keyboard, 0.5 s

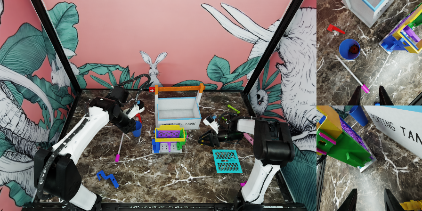R 232 814 459, -88 47 7, 36 56 75, 40. L -114 689 449, 29 92 24, 71 -4 -70, 25. Camera 887, 1 76 64, 100 -1 0

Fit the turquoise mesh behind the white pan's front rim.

R> d25 r6 s5 k16 e12 l5 L> d1 r2 w1
